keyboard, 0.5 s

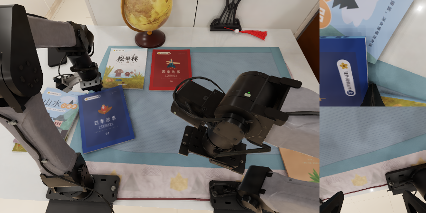R 108 439 118, 0 100 0, 94 0 -33, 92. L -254 532 399, -1 100 2, -30 -2 95, 0. Camera 545, -2 86 51, 100 2 0

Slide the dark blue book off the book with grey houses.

L> d4 f1 s14
